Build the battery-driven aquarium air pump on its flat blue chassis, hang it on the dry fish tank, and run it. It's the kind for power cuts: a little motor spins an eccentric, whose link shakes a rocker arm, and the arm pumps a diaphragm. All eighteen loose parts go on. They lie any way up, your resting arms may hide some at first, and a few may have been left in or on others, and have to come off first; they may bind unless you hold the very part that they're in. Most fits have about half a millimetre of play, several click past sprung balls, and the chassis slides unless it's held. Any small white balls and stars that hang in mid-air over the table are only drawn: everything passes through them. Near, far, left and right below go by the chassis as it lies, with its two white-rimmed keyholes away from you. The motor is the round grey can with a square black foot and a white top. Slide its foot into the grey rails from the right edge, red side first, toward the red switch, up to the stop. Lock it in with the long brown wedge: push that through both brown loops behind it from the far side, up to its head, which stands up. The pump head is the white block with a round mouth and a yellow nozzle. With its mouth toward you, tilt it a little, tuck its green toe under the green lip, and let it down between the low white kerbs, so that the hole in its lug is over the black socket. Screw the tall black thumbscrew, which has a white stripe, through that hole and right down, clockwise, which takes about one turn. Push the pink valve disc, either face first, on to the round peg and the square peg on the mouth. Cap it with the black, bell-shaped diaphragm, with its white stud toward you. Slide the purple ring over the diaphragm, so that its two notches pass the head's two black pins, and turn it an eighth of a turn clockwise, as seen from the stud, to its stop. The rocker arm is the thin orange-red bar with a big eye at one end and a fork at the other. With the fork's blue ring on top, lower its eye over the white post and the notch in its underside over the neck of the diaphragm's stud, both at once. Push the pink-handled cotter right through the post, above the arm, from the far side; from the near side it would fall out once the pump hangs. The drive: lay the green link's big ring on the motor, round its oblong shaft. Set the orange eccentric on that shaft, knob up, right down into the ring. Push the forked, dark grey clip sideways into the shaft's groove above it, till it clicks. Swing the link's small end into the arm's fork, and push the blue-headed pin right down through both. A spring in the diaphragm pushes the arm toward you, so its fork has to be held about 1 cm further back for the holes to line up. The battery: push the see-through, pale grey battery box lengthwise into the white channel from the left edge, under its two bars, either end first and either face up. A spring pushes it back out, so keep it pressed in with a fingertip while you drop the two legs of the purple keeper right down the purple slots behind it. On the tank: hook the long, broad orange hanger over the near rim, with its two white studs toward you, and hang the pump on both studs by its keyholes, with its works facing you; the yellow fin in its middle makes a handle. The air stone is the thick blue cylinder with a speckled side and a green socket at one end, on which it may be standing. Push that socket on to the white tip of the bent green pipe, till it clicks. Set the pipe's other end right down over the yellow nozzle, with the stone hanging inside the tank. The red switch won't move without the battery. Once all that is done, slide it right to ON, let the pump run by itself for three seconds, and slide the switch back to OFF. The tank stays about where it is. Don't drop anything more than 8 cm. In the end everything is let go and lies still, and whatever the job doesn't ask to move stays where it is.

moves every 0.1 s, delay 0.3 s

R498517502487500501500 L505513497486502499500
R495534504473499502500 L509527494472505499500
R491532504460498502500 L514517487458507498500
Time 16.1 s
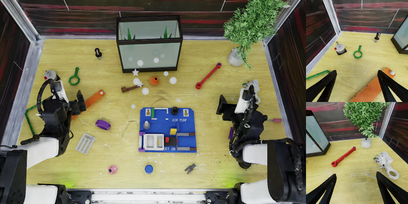C566 R584690345502530596600506496091 L420690346482540590598502518090

R487523500452497501500 L519503477450509496500
R485501483449497500500 L521480459449509495500
R485490463446497499500 L520468440448509494500
R486477442447497497500 L517463425451507494500
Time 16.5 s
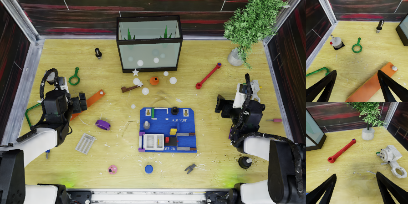C566 R583695349500550587600507496091 L422692348485560578599506515090

R487463430450496496500 L514456419456506494500
R490455424457496495500 L511458422465504495500
R493454421463496495500 L509466428471503496500
R496464425469496495500 L507477443479502497500
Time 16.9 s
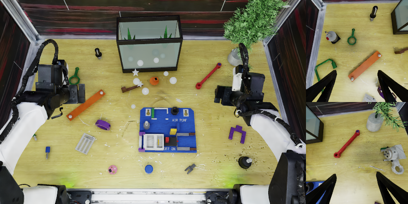C566 R579688350497575566600507496091 L426680344492583556600505506090

R498471434474496496500 L505480459485502497500
R499477450482497497500 L504486473491501498500
R499479464488497497500 L503490482495501498500
R499485475493498497500 L502494488497500499500
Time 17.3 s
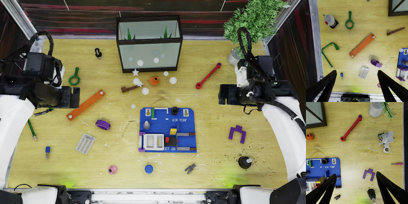C566 R575671335497591541600504498091 L429667329497594534600503501090

R500489484496498497500 L502494491
R501492488498498498500 L502493493
R501492492 L502493494
R501492494 L502493495
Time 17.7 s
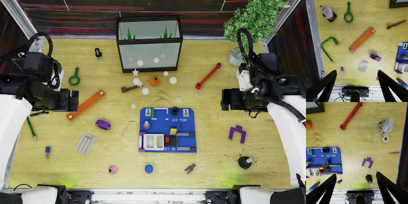C566 R575665325498596527600503499091 L429665323498596526600502501090

R501492495 L502495497
R501492496 L501497499
R500494498
R500498499
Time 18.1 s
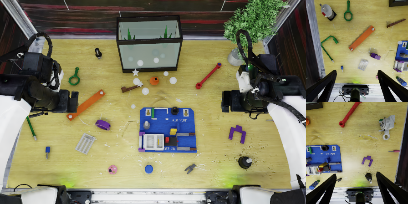C566 R575665323498597525600502499091 L429663322498597526600501501090

hold
hold
hold
hold
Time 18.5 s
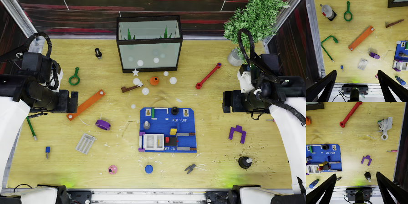C566 R575663322499597526600501500091 L430663322499596526600501501090

R502491496504501500500 L495502512500495500500
R504481492509502500500 L490502524501490499500
R514473478516506500490 L481507543500483499493
R524471466521511500490 L474512556500478500493
R534496458516516500485 L468518563501476500492
R537519460510520500490 L465521563502475501500
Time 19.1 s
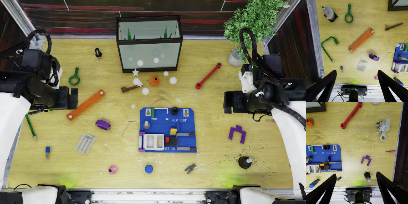C566 R575659321499595531600501500088 L429662325498596526600500505089

R534544468500520502488 L460525559502475501494
R530556475494519503492 L457527558502475502500
R525560479490517504494 L455533553502476502500
R520561480488516505500 L454537550501476502500
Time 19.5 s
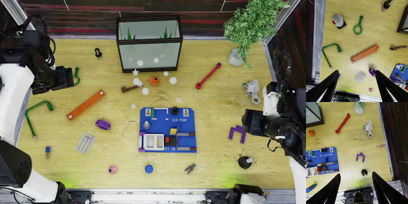C566 R584655307505588548599501487072 L422667342495597524597498525081

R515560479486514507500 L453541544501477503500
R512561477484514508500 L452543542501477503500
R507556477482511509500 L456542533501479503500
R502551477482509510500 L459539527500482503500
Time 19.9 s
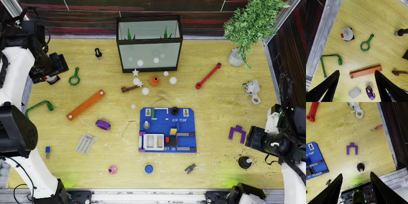C566 R593676296511594532594501466063 L409678361490597523587497549077

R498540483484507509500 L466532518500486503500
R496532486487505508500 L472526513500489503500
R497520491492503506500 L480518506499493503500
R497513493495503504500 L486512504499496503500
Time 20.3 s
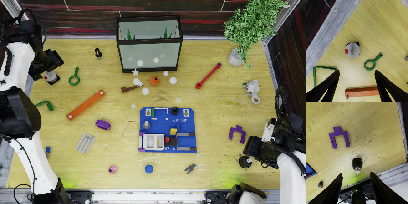C566 R595692288506599511590500456063 L398690372486597521576497565077

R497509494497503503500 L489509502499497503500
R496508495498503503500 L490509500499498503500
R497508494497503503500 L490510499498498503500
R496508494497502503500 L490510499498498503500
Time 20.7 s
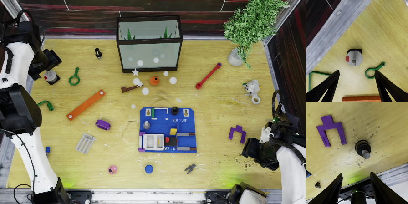C566 R595696286502600504589500455063 L394693374484597521572497569077

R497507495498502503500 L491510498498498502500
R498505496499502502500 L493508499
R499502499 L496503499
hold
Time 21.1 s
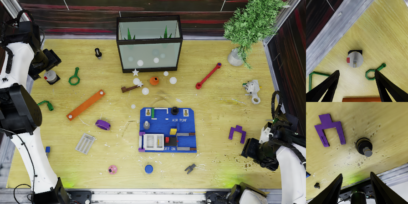C566 R595697286502600503589500454063 L393694374483596520571498570077

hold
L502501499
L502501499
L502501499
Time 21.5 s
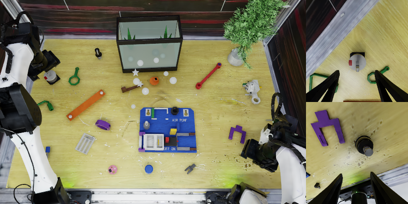C566 R595698285501600502588501453063 L391695374481596519571499571077

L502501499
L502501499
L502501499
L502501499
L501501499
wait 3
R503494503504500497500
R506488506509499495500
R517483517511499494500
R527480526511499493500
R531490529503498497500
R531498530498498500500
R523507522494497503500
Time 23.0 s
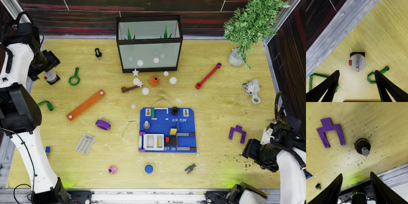C566 R597696286503600507587501451063 L391696374481596519570499571077

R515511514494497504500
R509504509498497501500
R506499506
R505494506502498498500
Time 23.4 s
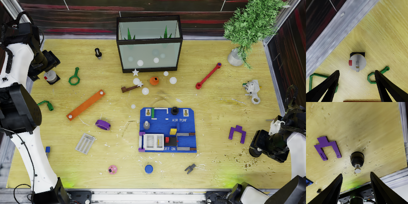C566 R604697293501600503587500450063 L391696374481596519570499571077

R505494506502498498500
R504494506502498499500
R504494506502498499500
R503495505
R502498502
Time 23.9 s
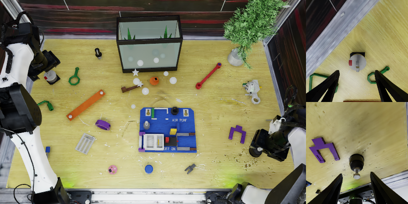C566 R605700294499600499587501451063 L391696374481596519570499571077

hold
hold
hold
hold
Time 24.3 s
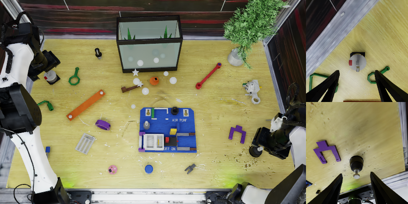C566 R606698296500600502588500452063 L392696374482596519570499571077

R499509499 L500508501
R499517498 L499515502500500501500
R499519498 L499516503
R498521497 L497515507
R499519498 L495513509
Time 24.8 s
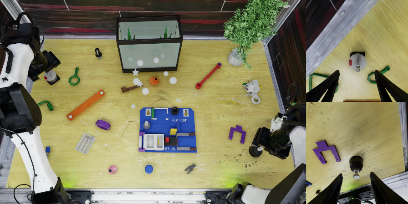C566 R607699296500600501588500452063 L392697374482597518570500571077

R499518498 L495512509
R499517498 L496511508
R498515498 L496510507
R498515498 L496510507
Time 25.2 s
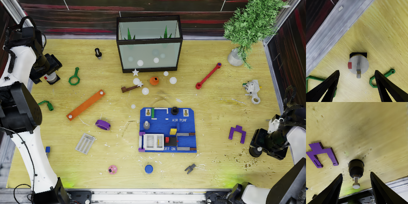C566 R607703296500600501588500453063 L392701374482597517571500571077

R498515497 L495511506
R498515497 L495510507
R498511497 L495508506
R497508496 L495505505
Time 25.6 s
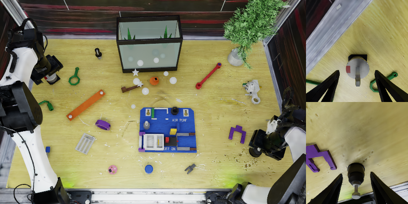C566 R607706296500600501588500453063 L392704374482597518571500571077

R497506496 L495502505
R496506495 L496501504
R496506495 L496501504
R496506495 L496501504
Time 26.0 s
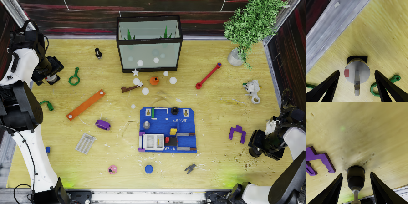C566 R607708296501600502588500453063 L391706375482597518571500571077

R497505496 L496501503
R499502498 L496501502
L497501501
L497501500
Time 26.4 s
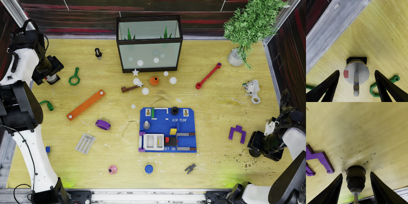C566 R607709295500600501588500453063 L391706375482597519571500571077

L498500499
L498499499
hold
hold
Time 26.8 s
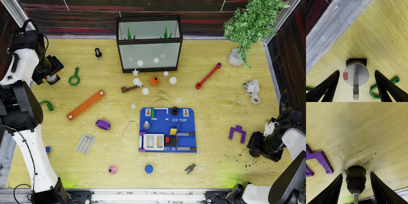C566 R606710295500600501588500453063 L391706376482596519571499571077

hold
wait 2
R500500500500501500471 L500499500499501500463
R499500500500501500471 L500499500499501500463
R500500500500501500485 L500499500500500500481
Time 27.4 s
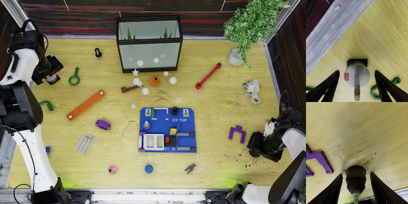C566 R606710295500600501588500453063 L390706376481596519571500571077

R500500500500500500494 L500499500500500500490
R500500500500500500494 L501499500500500500490
R500500500500500500494 L500499500500500500490
R498490501501499499504 L500490500
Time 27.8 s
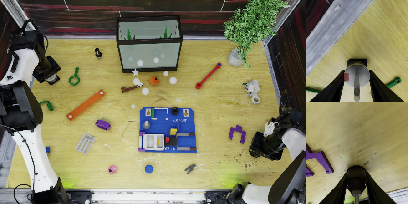C566 R606710295500600501588500452041 L390706376481596519571500571051

R496481502503498499500 L500482500
R488471516506493497500 L509480500500502500490
R482466530509487495500 L518481501501504501490
R471464545510480495500 L537483498501509500490
R465463551510477496500 L553480497503513500490
R458465550509477498500 L567474493504517500490
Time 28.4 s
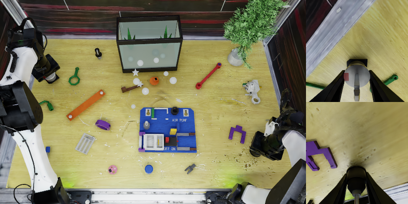C566 R604705296502600504590500456041 L391704375481597518571501570051

R453468547507477499500 L570467494507518500490
R447474541505477499500 L568467490509518499490
R442479536503477500500 L565470487509517499490
R439481530502478500500 L561474481508516498490
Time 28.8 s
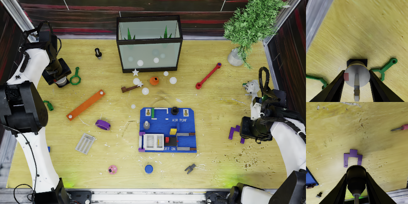C566 R592695311503599516598500481041 L406705371483597515579505561051

R437481528502479500500 L559476480508516498490
R435483523502479500500 L552479479507515497490
R433485518501480500500 L546480480507513497490
R432489512501480500500 L535482485507510497490
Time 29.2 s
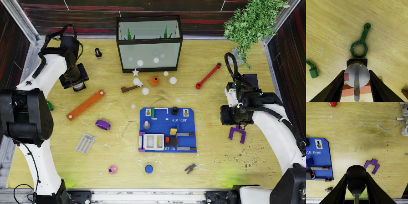C566 R572689322498598519600501509041 L426701363486597518589504545051

R430491508500480500500 L528484488506508497490
R430494502500481500500 L518485495506505497490
R429495498500481500500 L511485500506503497490
R430498492499482500500 L508486503506502496490
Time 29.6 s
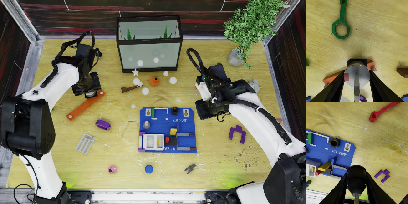C566 R550685326492598518594501533041 L439699355489597520595504532051

R430500489499482499500 L507485503506501496490
R432503484499482499500 L507485503506501496490
R433505480498482499500 L508485503506501497490
R436509475498483498500 L506486503505501497490
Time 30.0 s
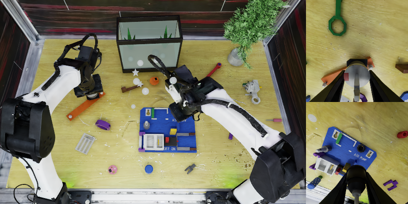C566 R530684324489598515586502551041 L441699353489597521595504530051

R436511472498483497500 L505492503503501498490
R439516467498484497500 L504499501
R442519464498484496500 L502503499
R448524463497485495500 L501503499
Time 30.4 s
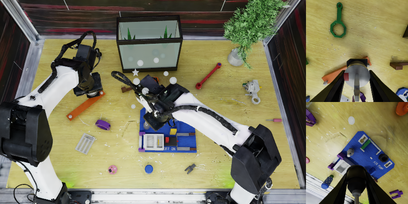C566 R506687316488599509571502570041 L442695354492596525595500530051

R450528463497486494500 L500503499
R461532468497488494500 L500502500
R470534472497491493500 L500502500
R482530483498494494500 L499502500
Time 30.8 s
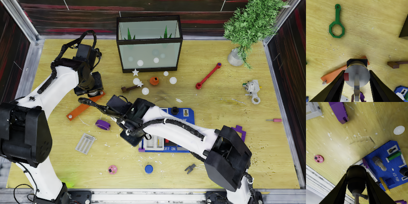C566 R487694303490599504557502582041 L442695354493596526596499529051

R486525493499497496500 L499502500
R492520499 L499502500
R493516501 L499502500
R493511501 L499502500
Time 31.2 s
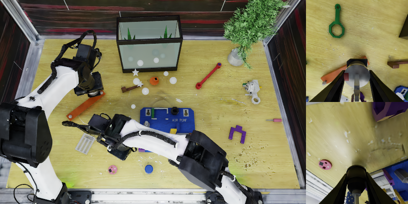C566 R479704295497600500548502588041 L443695354493596526596499529051

R495510500
R497509499
R498509498
R498509498
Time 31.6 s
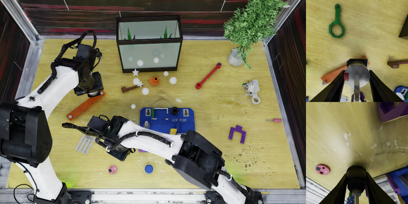C566 R478707295497600500548502588041 L443695354493596526596499529051

R498509498
R499508498
R499505499
hold
hold
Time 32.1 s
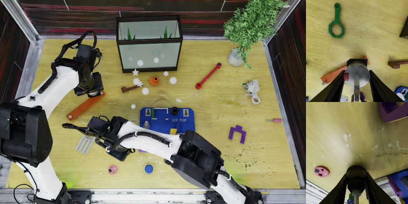C566 R477709294498600499548502588041 L443695354493596526596500529051

hold
R499499501500500500523
R499499501500500500523
R499499501500500500514
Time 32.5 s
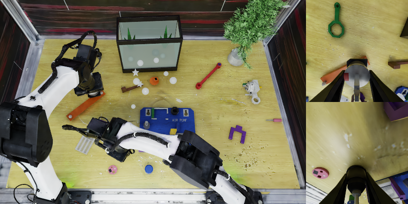C566 R477710294499600499547501588041 L443695354493596525596500529051

hold
R499498501
hold
hold
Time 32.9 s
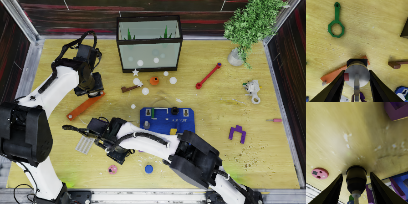C566 R477710294499600499547501588062 L442695354493596525596500529051

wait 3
R504490500500500499500
R506479500499501498500
R504473498500501499500 L510495498502502499490
R502470497500500501500 L520490496505504499490
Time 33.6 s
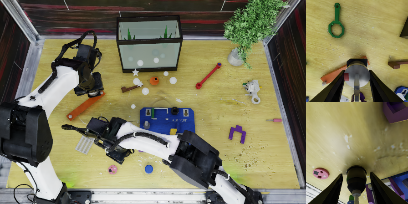C566 R477710294499600499547501588062 L443695354493596525596500529051

R506477491 L541492489505509498490
R508481486501501503500 L557494482506513498490
R510482482501501504500 L563500476505515498490
R512484480501501504500 L562505474504514498490
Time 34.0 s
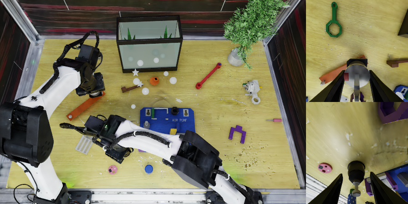C566 R478706294501600499548501588062 L446695354493596526597500526051

R511486482501501505500 L549510476503511499490
R511489483501501505500 L539513479501509499490
R514490482501501504500 L524516486501505500490
R515491480501500504500 L513518493500502500490
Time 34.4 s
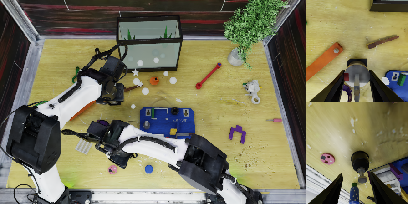C566 R482704289502600498547501588062 L467698345499596527600499506051

R510491486501500504500 L503522496
R503490492501501504500 L498523496499498501490
R498491499501501505500 L497517496
R499491499501501504500 L498510498
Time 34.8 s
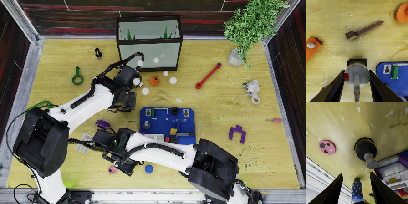C566 R487704284502600498547501588062 L476700340502596527600498497051

R499491499501501504500 L498506500
R500491499501501504500 L498506499
R500492499501501503500 L498505499
R500495499 L498503499
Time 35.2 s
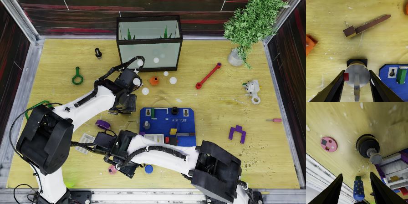C566 R487703282502600498547501588062 L476705340501597526600499498051

hold
R500502499
R501501499
hold
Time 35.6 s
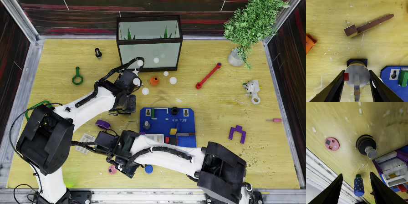C566 R487701282498600500548501588062 L476706340501596526600499499051

hold
L500501499499500501524
L500501499499500501524
L499501499499500501517
hold
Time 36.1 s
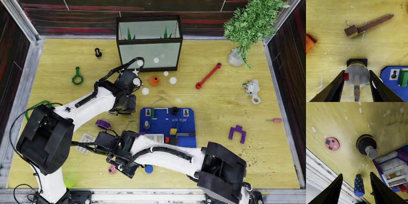C566 R487701282498600500548501588062 L476706340501596527600499500054

hold
hold
hold
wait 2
L501498501
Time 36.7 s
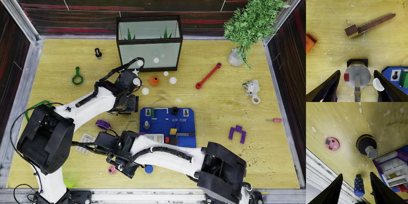C566 R487701282498600500548501588062 L475707340500596526600500500074

L500489497
L499480493499500500500
L498469495502499499500
L497458500505498496500
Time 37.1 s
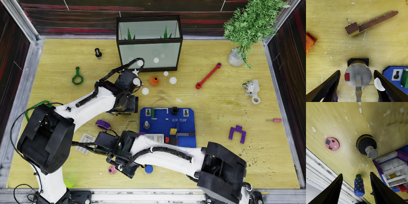C566 R487701282498600500548501588062 L475707339499597525600501500074

L485446506510495494500
L473440511513493492500
L457440508514491492500
L445445500514490493500
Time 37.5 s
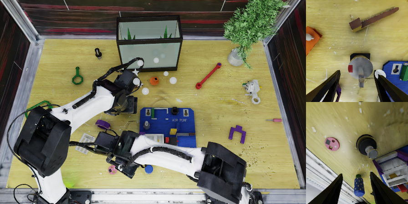C566 R487701282498600500548501588062 L474702337499597524600501500074

R510494502500501501500 L441458485512492496500
R519486504501502502500 L442466476511495497500
R516474526503506506507 L447482465508499499500
R505462547505510510507 L452495459507501500500
